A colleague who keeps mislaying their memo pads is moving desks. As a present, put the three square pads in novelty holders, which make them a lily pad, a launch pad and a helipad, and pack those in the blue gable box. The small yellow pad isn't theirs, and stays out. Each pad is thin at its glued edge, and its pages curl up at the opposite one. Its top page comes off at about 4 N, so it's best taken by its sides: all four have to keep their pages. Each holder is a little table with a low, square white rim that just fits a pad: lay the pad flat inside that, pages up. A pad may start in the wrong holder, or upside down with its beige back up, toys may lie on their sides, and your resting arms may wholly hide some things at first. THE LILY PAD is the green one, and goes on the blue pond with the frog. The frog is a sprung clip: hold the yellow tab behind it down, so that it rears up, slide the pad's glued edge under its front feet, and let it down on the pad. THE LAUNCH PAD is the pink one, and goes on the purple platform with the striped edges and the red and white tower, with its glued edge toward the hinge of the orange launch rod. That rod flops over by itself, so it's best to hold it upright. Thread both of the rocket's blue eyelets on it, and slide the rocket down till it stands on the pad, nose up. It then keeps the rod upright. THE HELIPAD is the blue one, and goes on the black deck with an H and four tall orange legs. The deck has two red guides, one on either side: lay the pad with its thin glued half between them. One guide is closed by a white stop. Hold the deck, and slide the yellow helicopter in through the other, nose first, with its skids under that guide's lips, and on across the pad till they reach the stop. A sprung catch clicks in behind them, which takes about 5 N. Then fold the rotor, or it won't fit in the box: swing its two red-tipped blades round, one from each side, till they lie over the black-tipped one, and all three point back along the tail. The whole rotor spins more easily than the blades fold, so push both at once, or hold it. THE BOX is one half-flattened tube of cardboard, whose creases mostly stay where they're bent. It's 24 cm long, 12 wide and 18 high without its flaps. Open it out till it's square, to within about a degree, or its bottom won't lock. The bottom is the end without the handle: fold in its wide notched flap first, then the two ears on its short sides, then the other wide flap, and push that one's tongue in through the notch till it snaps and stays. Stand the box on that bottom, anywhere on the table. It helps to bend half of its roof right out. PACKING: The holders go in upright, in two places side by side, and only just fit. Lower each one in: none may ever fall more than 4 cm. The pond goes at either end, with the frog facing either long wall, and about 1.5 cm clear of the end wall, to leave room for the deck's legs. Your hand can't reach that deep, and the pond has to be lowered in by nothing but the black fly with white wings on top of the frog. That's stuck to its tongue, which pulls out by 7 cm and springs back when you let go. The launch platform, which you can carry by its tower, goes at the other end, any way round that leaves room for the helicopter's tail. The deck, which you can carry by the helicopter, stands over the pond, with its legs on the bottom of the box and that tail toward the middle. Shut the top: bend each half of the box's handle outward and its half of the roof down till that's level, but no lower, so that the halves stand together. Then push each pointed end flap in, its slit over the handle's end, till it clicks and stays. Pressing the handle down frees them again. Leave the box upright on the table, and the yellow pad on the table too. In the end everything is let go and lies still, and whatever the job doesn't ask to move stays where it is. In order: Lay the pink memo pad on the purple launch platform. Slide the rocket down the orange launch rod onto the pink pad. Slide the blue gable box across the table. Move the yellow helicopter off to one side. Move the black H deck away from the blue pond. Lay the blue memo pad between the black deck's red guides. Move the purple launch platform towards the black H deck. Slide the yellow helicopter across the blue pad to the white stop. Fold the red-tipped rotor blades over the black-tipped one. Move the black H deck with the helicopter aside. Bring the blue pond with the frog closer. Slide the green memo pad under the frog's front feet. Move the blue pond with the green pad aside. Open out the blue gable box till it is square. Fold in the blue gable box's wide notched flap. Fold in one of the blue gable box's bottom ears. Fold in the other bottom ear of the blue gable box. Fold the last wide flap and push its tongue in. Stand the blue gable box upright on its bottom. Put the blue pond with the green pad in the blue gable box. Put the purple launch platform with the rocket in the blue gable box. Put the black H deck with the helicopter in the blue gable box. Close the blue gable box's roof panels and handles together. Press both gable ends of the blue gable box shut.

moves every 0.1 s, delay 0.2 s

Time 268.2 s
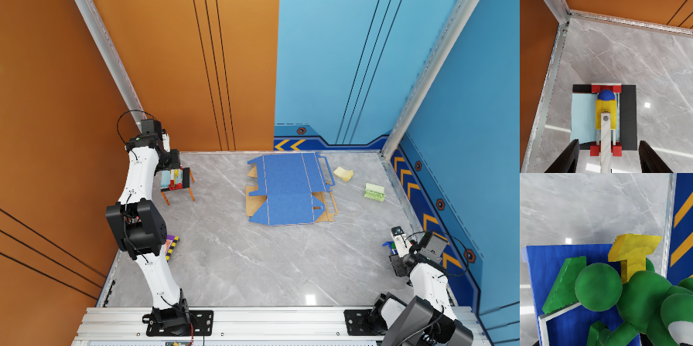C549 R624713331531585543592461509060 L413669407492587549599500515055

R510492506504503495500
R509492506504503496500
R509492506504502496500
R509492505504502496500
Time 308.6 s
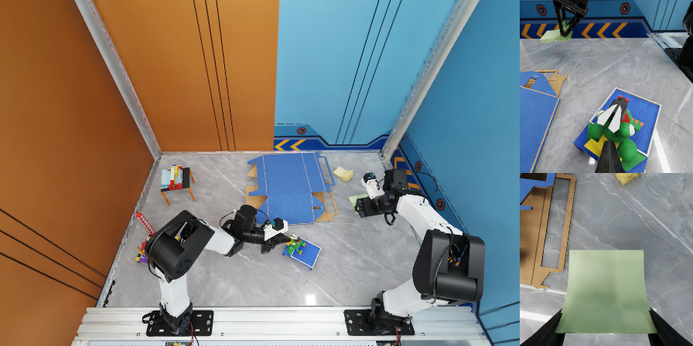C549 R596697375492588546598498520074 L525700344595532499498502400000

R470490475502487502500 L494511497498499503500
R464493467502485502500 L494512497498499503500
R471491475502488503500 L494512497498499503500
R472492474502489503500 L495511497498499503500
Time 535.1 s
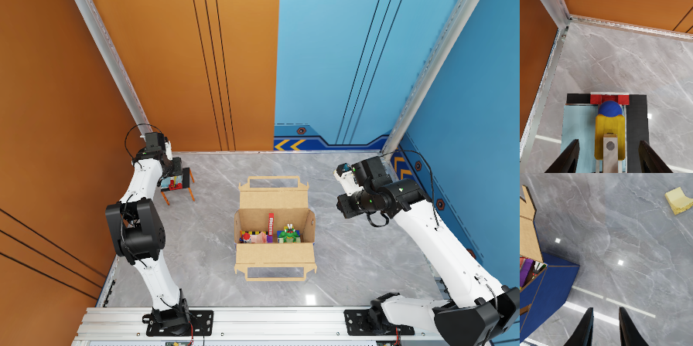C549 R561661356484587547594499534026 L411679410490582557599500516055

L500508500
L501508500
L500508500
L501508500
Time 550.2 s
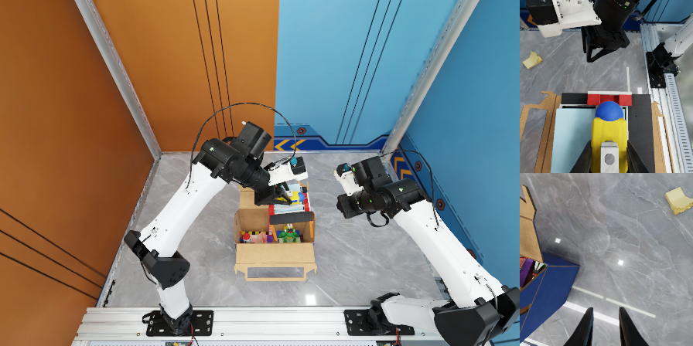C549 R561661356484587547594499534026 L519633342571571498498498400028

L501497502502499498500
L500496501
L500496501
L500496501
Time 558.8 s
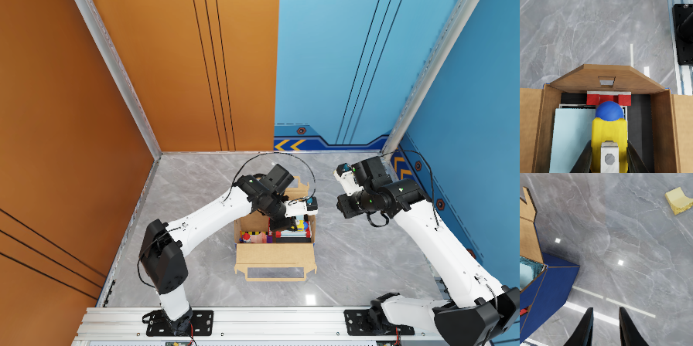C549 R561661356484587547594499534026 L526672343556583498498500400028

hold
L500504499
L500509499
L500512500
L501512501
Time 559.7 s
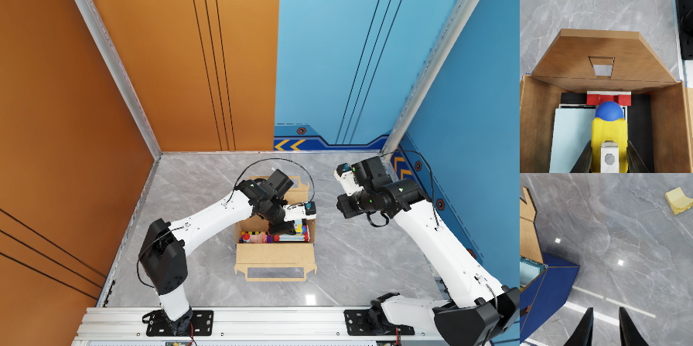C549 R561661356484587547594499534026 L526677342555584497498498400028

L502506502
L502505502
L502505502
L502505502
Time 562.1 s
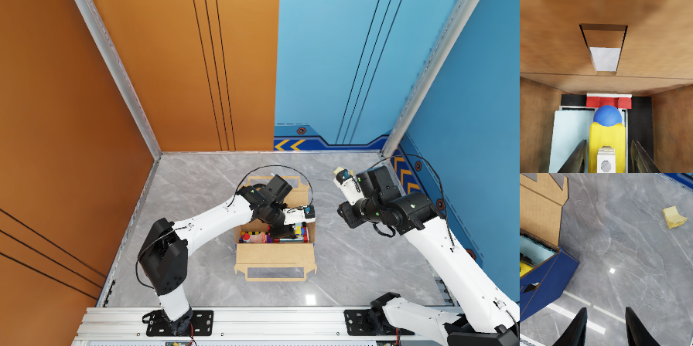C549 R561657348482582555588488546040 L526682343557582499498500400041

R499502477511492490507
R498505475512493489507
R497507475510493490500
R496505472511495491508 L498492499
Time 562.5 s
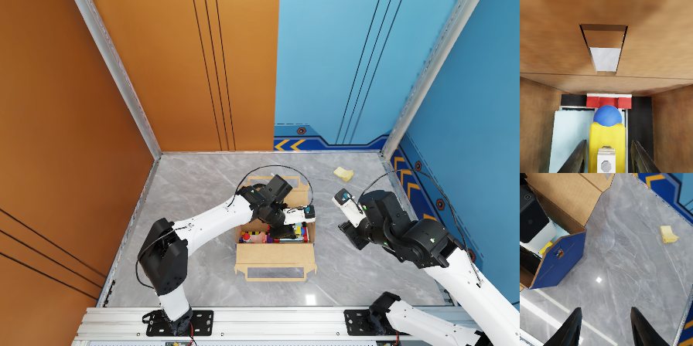C549 R558656337480576562577473558050 L526682343557582499498500400041

R497505474512498491507 L498483499
R495507474512498491500 L497478499
R496510476512500491507 L498470501
R496508479514502492507 L497468500
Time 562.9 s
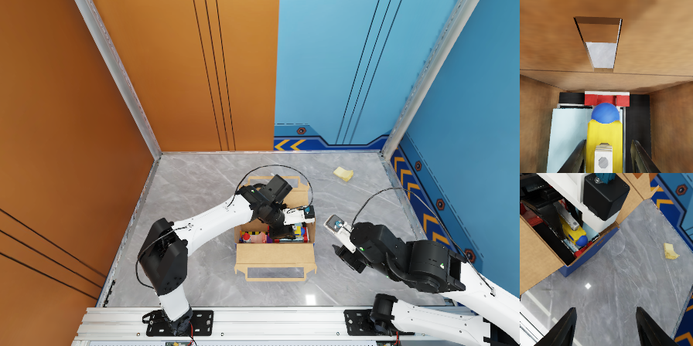C549 R552658324473570566563461567058 L526681342556583498498499400041

R494508481514502492505 L496470499
R489509483515501492508 L495469499
R486507485516501493507 L494468498
R485505487516500495500 L495469499
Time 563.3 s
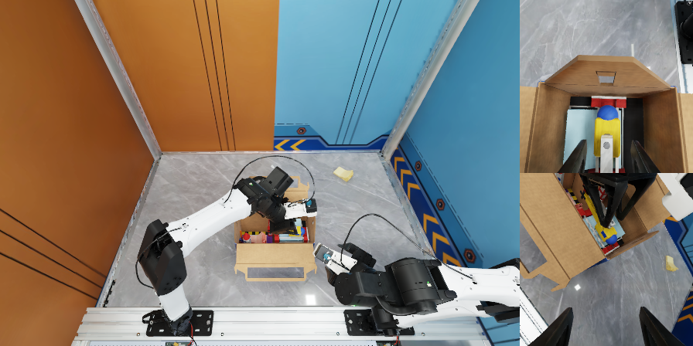C549 R546662313472567568551450570067 L526673342557582499498500400041

R480504487517497495507 L492465504501500499512
R476503488517495495507 L489464508503501498512
R475501490516494496500 L488466511503501498507
R472502491516493496500 L484471520504501497514
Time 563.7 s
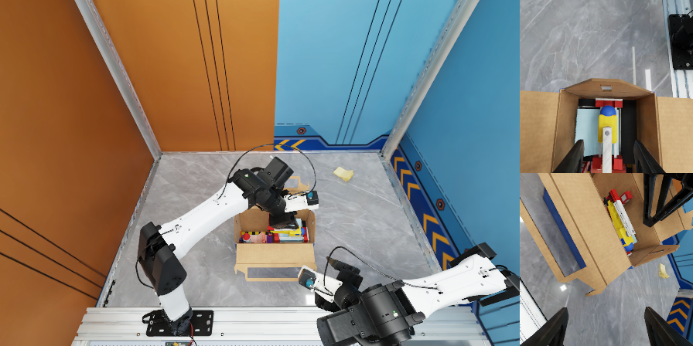C549 R538666306473561574543439566076 L526662343558581501498502400050

R468500492516492496500 L481478526505502496514
R466500493516491496500 L480485531504503497508
R465499495516489495500 L480489534505504497513
R465497496516488495500 L483491535505505496512
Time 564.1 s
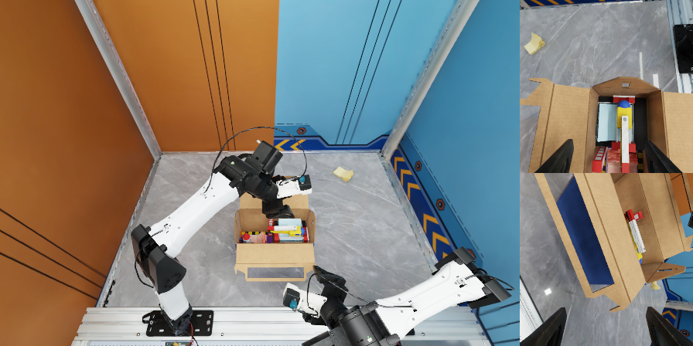C549 R529670301471555579533429562078 L521652350562578507500509400066

R467496497515488495500 L485496533504505496507
R475496499513491496500 L490500524502505497500
R478497501514491495500 L494504520503505497500
R481498503514492494500 L496506517503505496500
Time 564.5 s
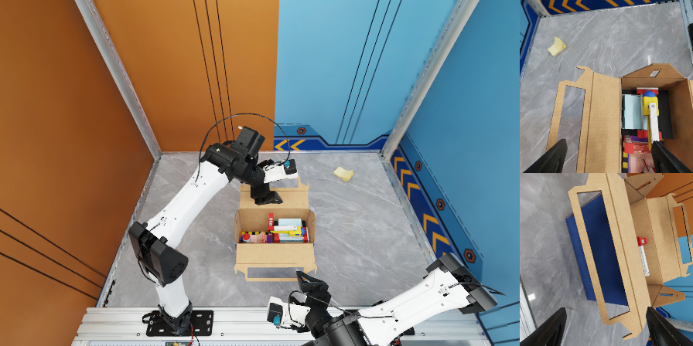C549 R519672299465549580523422558078 L514648361565575512501515401078

R482500504514492493500 L496507519504504495500
R484500505513493494500 L496509520504503496500
R488499505512495495500 L498508517504503496500
R490498505512495495500 L500505514504503496500
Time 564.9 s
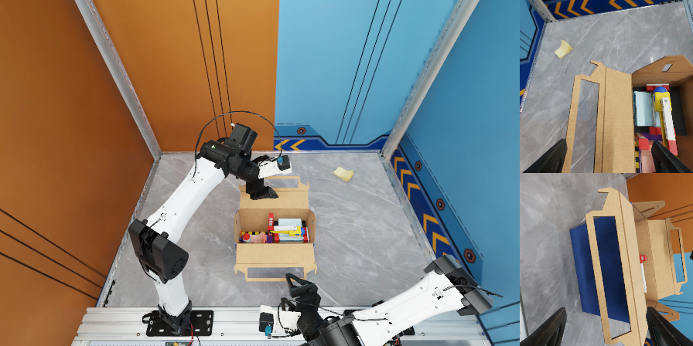C549 R513672298459545580514417554078 L511648366568573513500518402078

R492498507512495495500 L500505513503503496500
R494500508512495494500 L499503513503503496500
R495499508511495495500 L499502512503502496500
R496495507510496497500 L500503509502502497500
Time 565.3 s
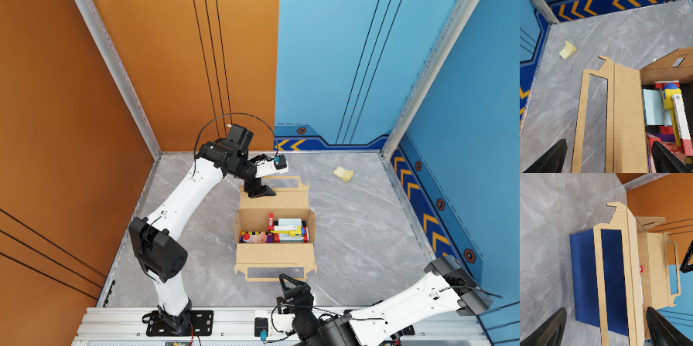C549 R510674299456541580506413549078 L510650369569571515499521402078

R496492507510496499500 L501504506
R498492506508498500500 L501502504
R500492506507499500500 L501502504
R501492505505501501500 L500502504
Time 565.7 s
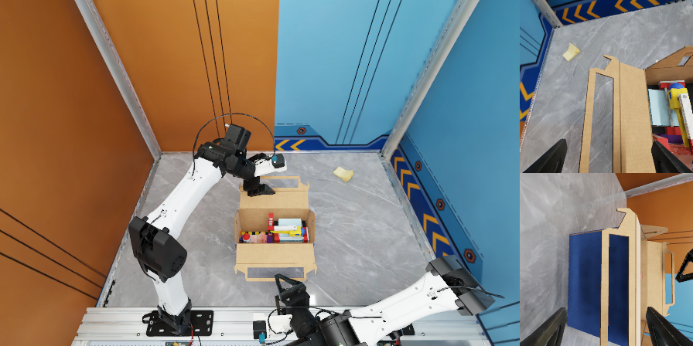C549 R508675300453539579499410543078 L510650371571569516499523403078

R502493505505502501500 L500502504
R503494505504502501500 L500502504
R504494505504502501500 L500502504
R504494505504502501500 L500502504
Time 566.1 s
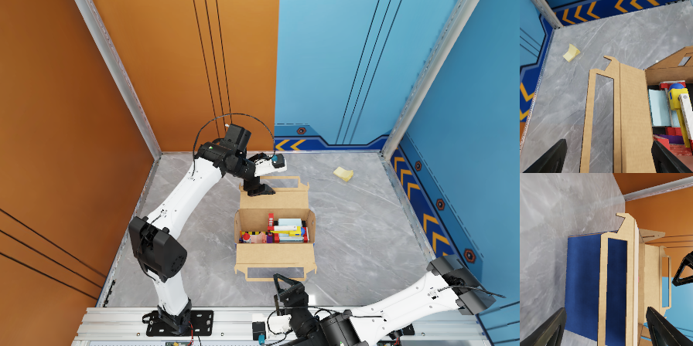C549 R507675300452538579497409542078 L510650371571569516499523403078

R504494505504502502500 L500502504
R504494505504502502500 L500503503
R504494505504502502500 L501503502
R504495505504503501500 L501504502
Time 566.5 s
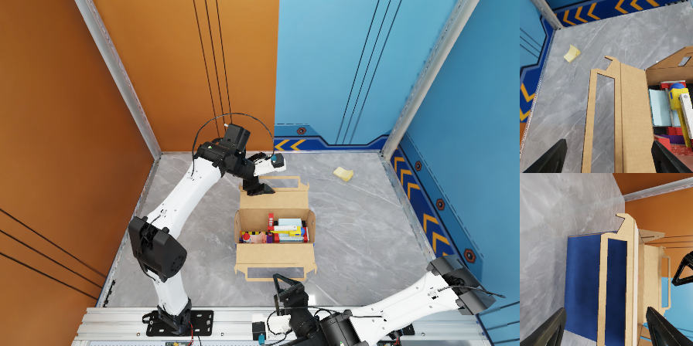C549 R507674300452537579497409541078 L509650371572568516499524403078

R504495505503503501500 L501504501
R504495505503503501500 L501504501
R504495505503503501500 L501512505
R504495505503502501500 L501520507
R504495505503502501500 L501527508
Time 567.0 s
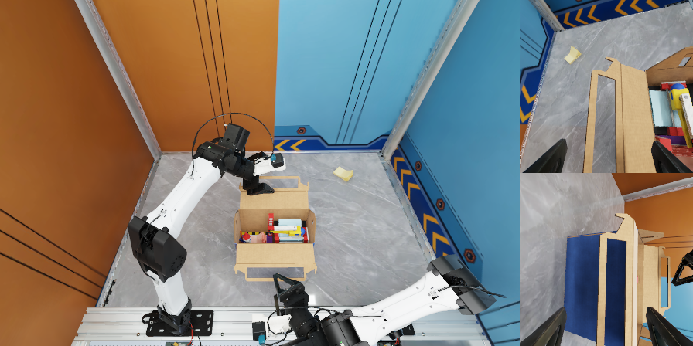C549 R507674300452537579497409541078 L510650372572567516498524403078

R503495504503502501500 L501528509
R503495504503502501500 L501518502500500500494
R503495504503502501500 L502509496501500500494
R503496504503502501500 L502498491501500499488
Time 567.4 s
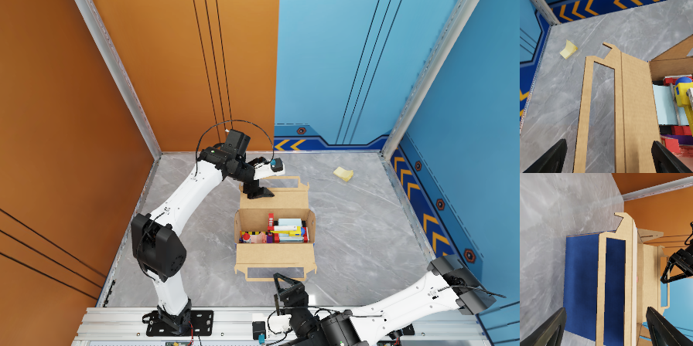C549 R508674300452537580498409541078 L509657373571569514498522402077

R503496504503502501500 L501487487502500499488
R503496503502502501500 L500478485503499499488
R503496503 L501476483503499499491
R503496503 L501479481501499500491
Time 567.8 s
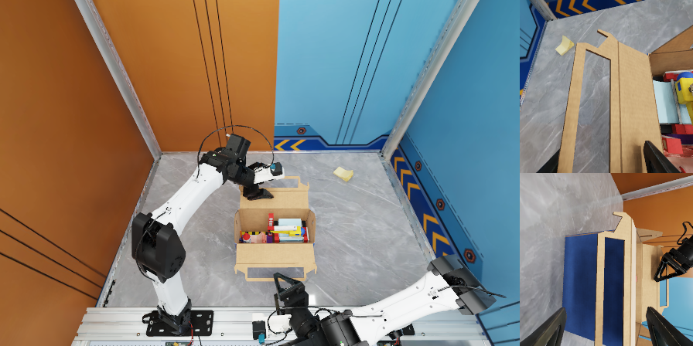C549 R508674300452536580498409540078 L509660372571569514498522402062

R503496503 L499483481499499501494
R502496503 L498488480498498502491
R502496503 L498488478499498502493
R502496503 L498488476499498502491
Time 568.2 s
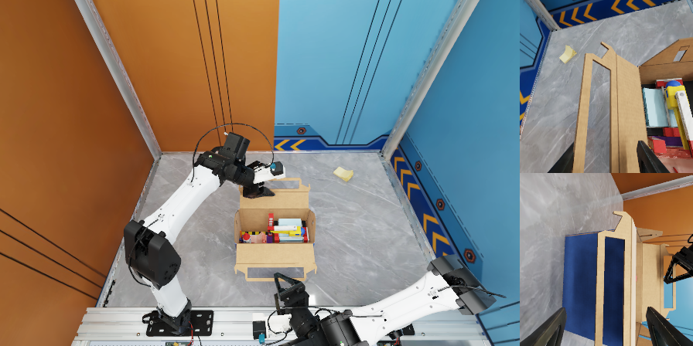C549 R508674300452536580498409540078 L510654368573567515497524403050

R502496503 L497489476499498502494
R502496503 L496493477498498502490
R502496503 L496496477498498502493
R502497502 L496499477498498502489
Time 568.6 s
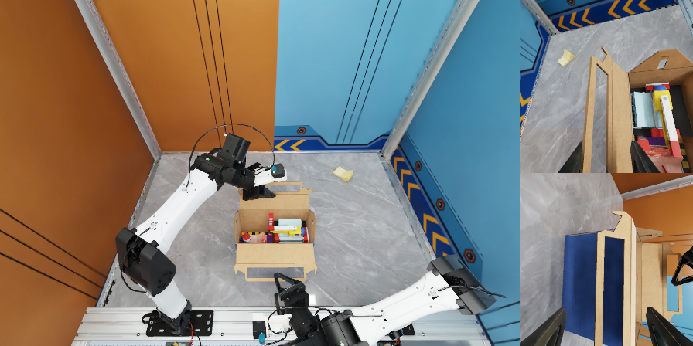C549 R508674300452536580498408540078 L510650362573567515497525403039

R501498501 L497500477498498502492
L497500483498497502495
L498500486499497502492
L498500488499497502494
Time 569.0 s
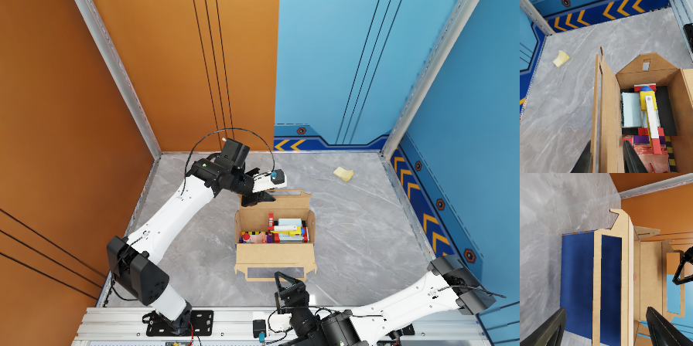C549 R508673301453535581499408539078 L510650356573567514497524403027

L498500488
L498498490
L498497496501498501495
L499496502501498501495
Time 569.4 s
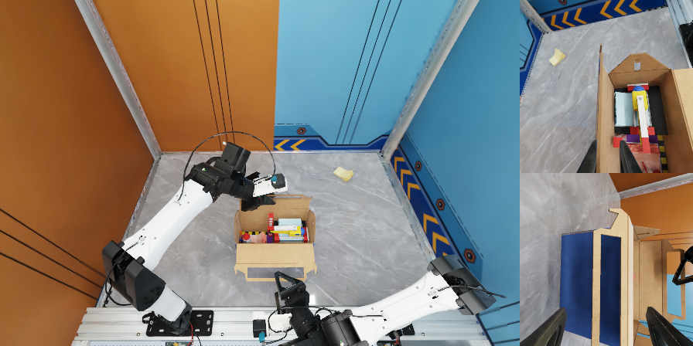C549 R508673301453535581499408539078 L509650353572568513497522403020

L499496505
L499495505
L500495504
L500497503
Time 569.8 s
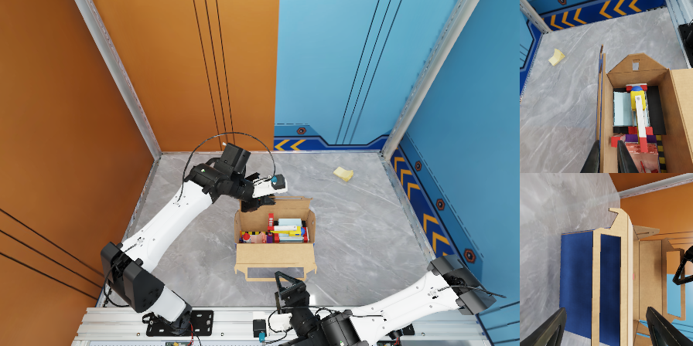C549 R508673301453535581499408539078 L509650352572568514497523403016

L500499502
L500500502
L500500502
L500500502
L500500502
L500500502
L500499503
L499499502
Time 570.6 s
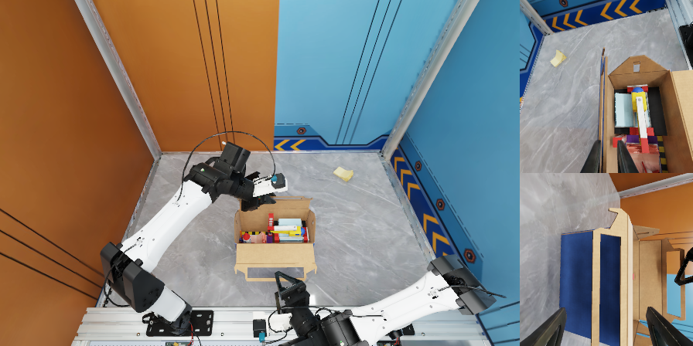C549 R508673301453535581499408539078 L510649353573567514497523403016

hold
hold
hold
L499500500500499500494
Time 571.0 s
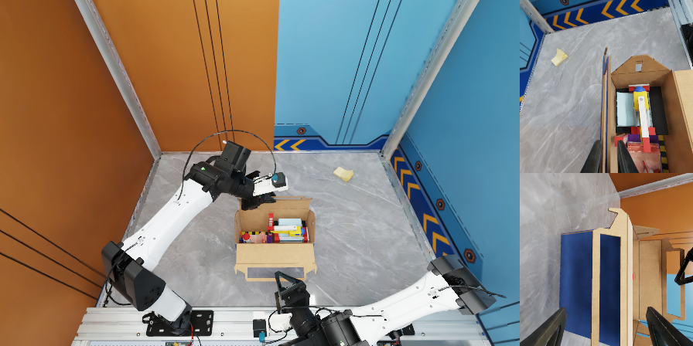C549 R508673301453535581499408539078 L510649353572568515498523403016

L500500500500499500494
L500500500500499500492
L500500500500500500493
L499499500500500500495
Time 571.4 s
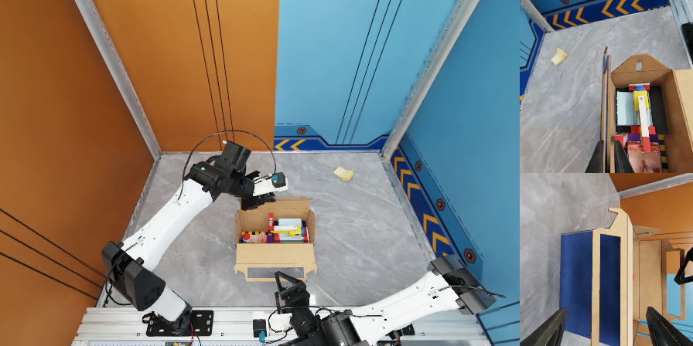C549 R508673301453535581499408539078 L509649353572568515498523403009

L500499500
hold
hold
L500500500500500500504
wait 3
L500504491493500500500
L500509482486500500500
L500517478480500500500
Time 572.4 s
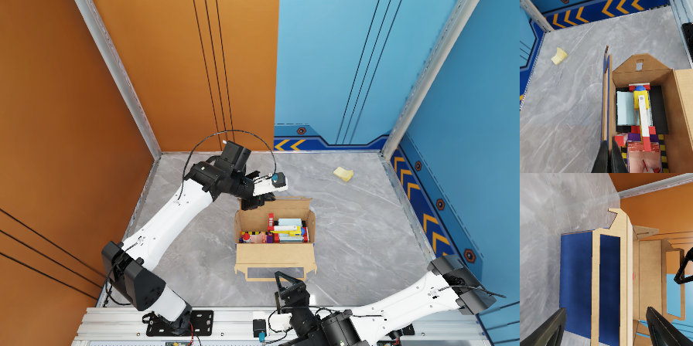C549 R508673301453535581499408539078 L509649353571568515498523403004

L499522476477500500500
L499525478478500501500
L500528482479500501500
L500529485481500501500
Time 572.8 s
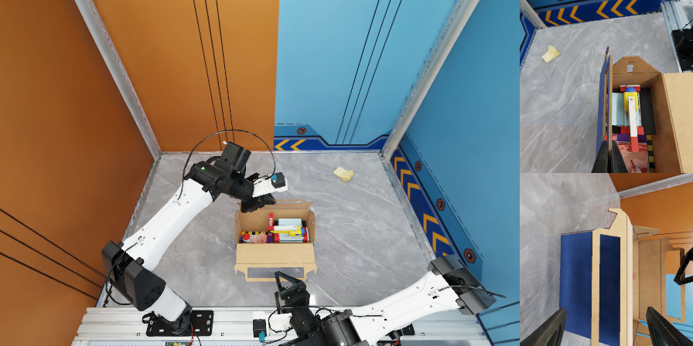C549 R508673301453535581499408539078 L509650350572569508499514401004

L500528489483500502500
L501524491486501501500
L500520493489501501500
L500520495490500501500
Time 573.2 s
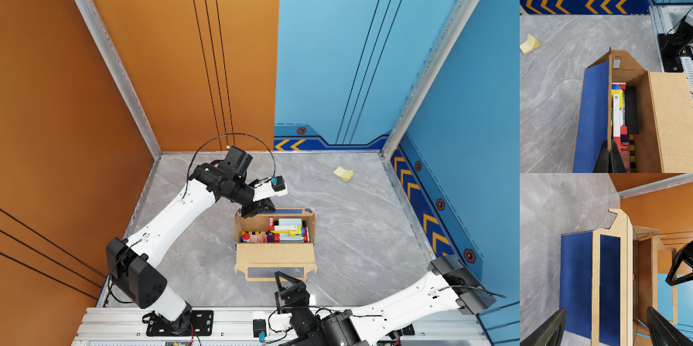C549 R508673301453535581499408539078 L510655346572569499498500400003

L500520495490500501500
L500520496490500501500
L500517497492500501500
L499514497494500501500
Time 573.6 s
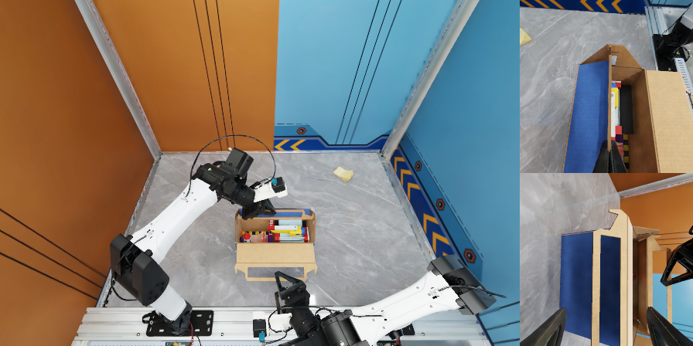C549 R508673301453535581499408539078 L510657346572569494498494400003

L499512497495500501500
L499511497495500501500
L499511497495500501500
L499511497495500501500
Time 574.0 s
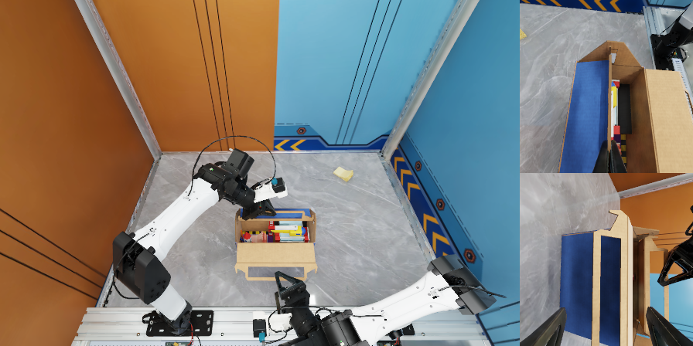C549 R508673301453535581499408539078 L510658345572569492498491400003

L499511497495500501500
L499511497496500501500
L499510497496500501500
L499507498
L499504498
L499504498
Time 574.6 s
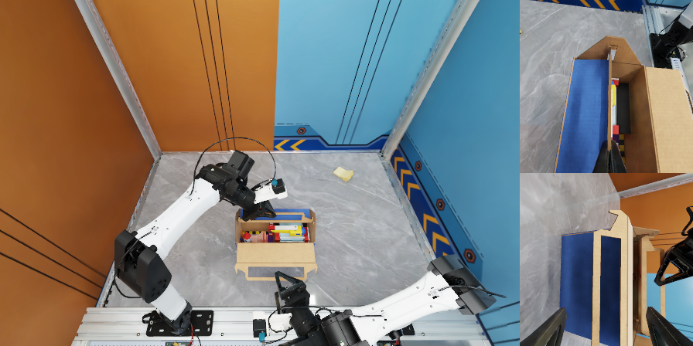C549 R508673301453535581499408539078 L510660345572569491498489401003

L499504498
L499504498
L499504498
L499504498
L499503498
L499502498
L499502498
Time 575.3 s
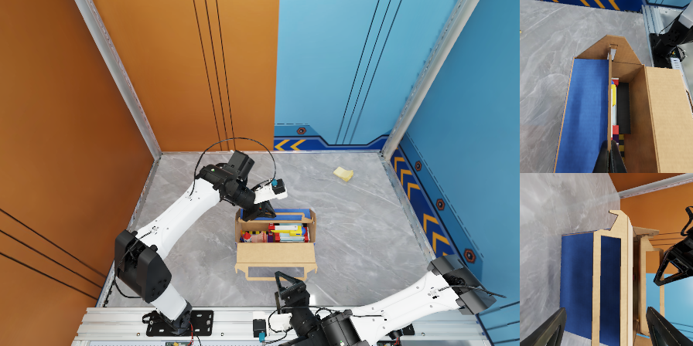C549 R508673301453535581499408539078 L510661345572569490498488401003

L499501498
L499501498
L499501498
L499501499
L499501499
L499501498
L499501498
L499501498
L499501499
R502500508498500500500 L499501498499500500523
R503501516495500500500 L499501498499500500523
R503505521495500500500 L499500499500500500515
R501513519496498498500 L499498500
R498517514498496496500 L500497500
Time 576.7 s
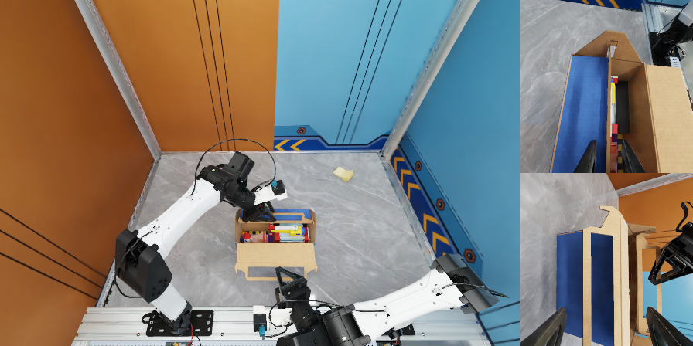C549 R509671304454535582503409540078 L510662345571569489498487401024

R496515512498496496500 L500497500
R495505508498496498491 L500486501
R496497505498496499491 L499476502
R496493502498496499484 L493463503502499499500
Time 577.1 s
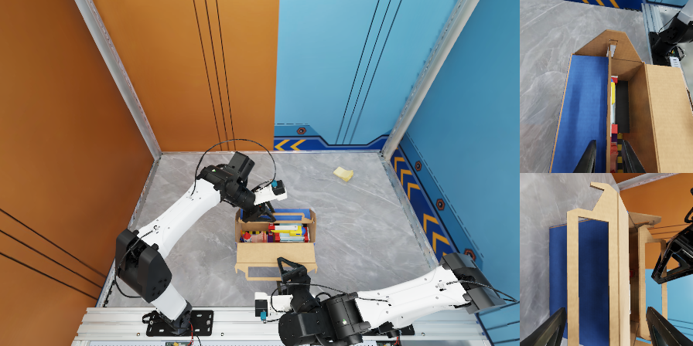C549 R510673311456536582502409541077 L510662345571570489498486401025

R497491502498497499489 L485455502504498497500
R496490502498497499489 L470465498504498497505
R497490502499497499494 L461477493504498496505
R498492502499497498500 L455481488506499495500
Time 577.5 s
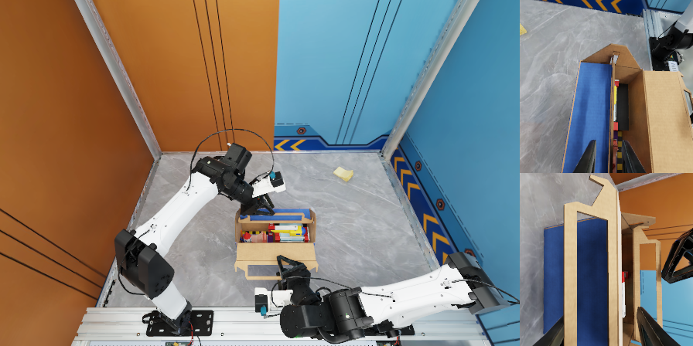C549 R510670312455537581502409542059 L507655347571569491501487401026

R498497501499497498500 L468482486506501495500
R497496499498498498491 L470486486507502495500
R497496497498498498491 L468491488506503495500
R497493496498498499482 L461496488506502495500
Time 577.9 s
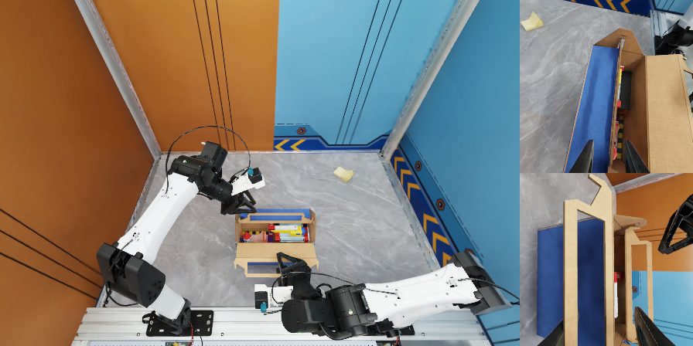C549 R510666313454536581501409542053 L494652347573568497507488401029

R497497497498498499482 L470493490506502496500
R498502497498498499482 L472493488507503495505
R498504498498498499485 L470493488507504495505
R498504497498498500490 L462495488507503495500
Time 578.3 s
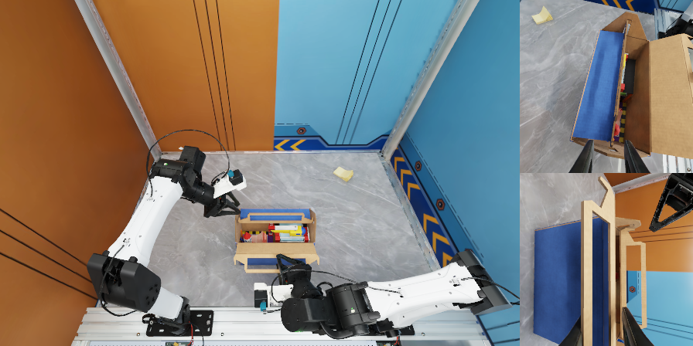C549 R510664313454537581501409541029 L482653347574567500510489401030

R497503497 L472493488507503496500
R497504497 L474496486507504496500
R497505498 L473499486507504495500
R497504498 L468501487507502495500
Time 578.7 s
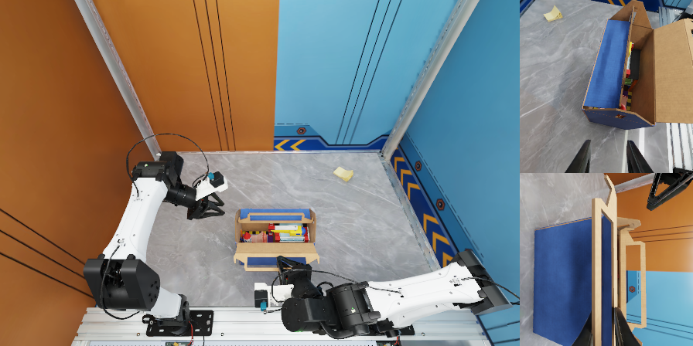C549 R510663313454537581501409541017 L470655348575566505513492401033

R497504497 L475499489507502495500
R497504497 L490504489507504495500
R497504497 L500508491506503495500
R497504497 L504510493505502495500
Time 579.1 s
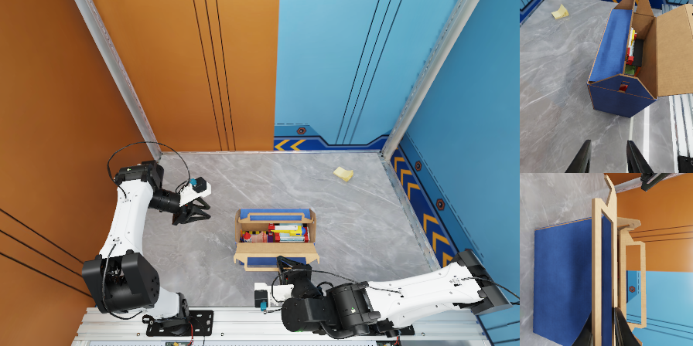C549 R510663313454537581501409541017 L459657347577563509515496401033

R497504497 L504505497507501496500
R497504498 L502500500509500497500
R498504498 L502498500509500498500
R497504497 L502498500508500498500
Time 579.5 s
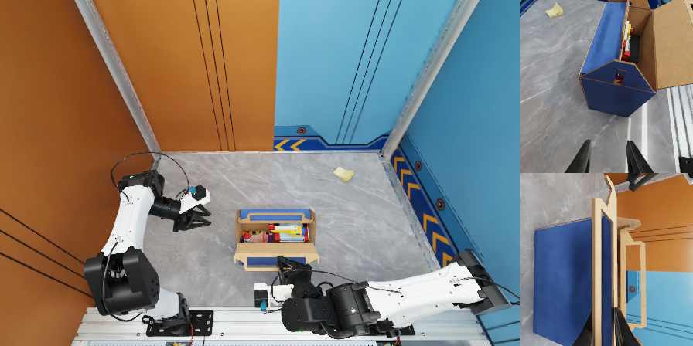C549 R510663313454537581501409541017 L460664345579561507514494401033

R497504497 L502498500507500497500
R497505497 L502498500506500497500
R498504498 L502498500506500497500
R497504498 L502495499506500498500
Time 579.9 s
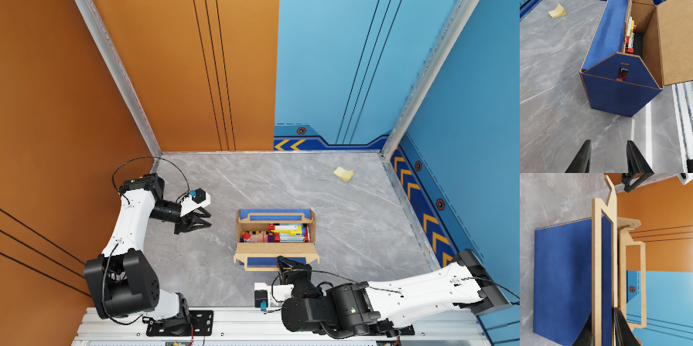C549 R510663313454537581501409541017 L459667345579560509514496401033

R497505498 L502493499506500498500
R497504497 L503491498506500498500
R497504497 L503490498506500498500
R497504497 L503490497505501498500
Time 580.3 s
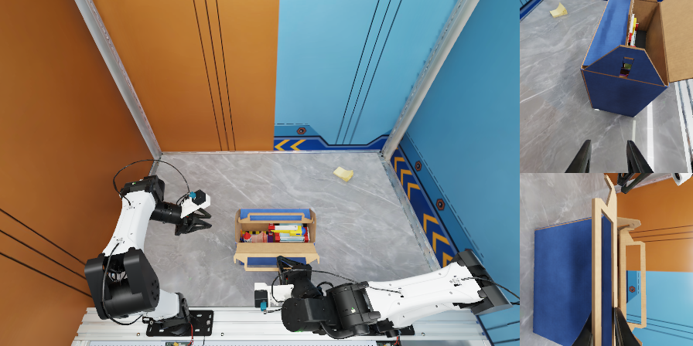C549 R510663313454537581501409541017 L459668345579560510515497401033

R497505497 L503490497504501498500
R497504497 L503490497504501498500
R497504498 L503490497504500498500
R497504498 L503490497504500498500
R497504497 L503490497504500498500
R497504497 L503490497504500498500
R497504497 L503490497503500498500
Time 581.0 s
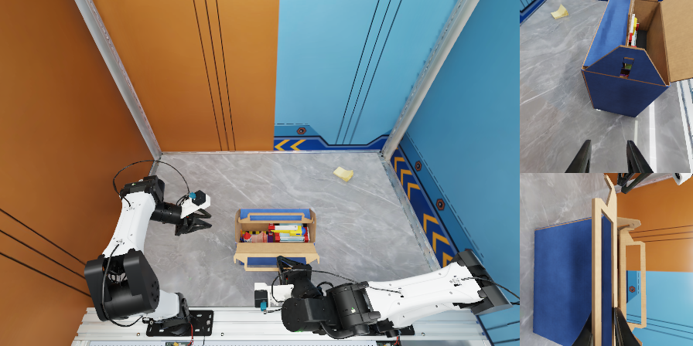C549 R510663313454537581501409541017 L459668346579560511515499401033

R497504498 L502491497503501498500
R497504497 L502493498
R497504497 L502494498
R497504497 L502494498
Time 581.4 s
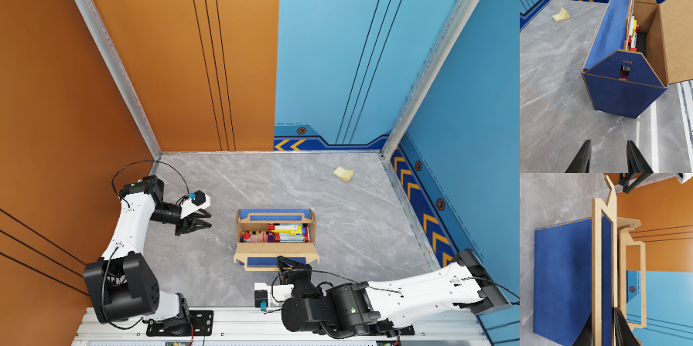C549 R510663313454537581501409541017 L459667345580559512515501401033

R498504498 L502494498
R498505498 L502494498
R497504497 L502494498
R497505497 L501495498
R497504497 L501495498
R497504498 L501496499
